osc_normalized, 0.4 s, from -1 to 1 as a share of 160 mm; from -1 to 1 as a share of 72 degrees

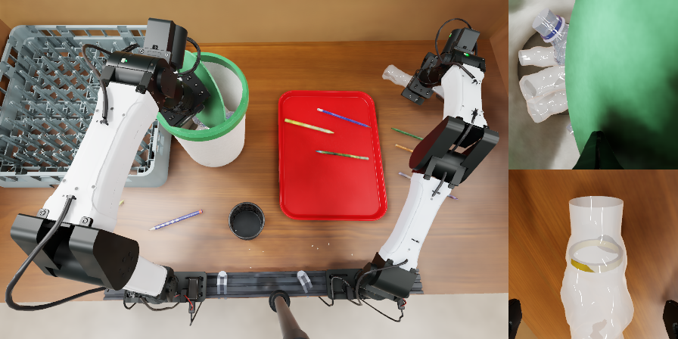R 584 -488 37, 45 -12 -88, -74 50 -45, 91. L 394 156 230, 35 -15 -92, 54 -77 33, 0. Camera 63 30 785, 31 0 -95, -2 -100 0

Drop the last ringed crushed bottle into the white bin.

[0.000, 0.000, 0.000, 0.000, 0.000, 0.000, 0.78, 0.000, 0.000, 0.000, 0.000, 0.000, 0.000, 1.00]
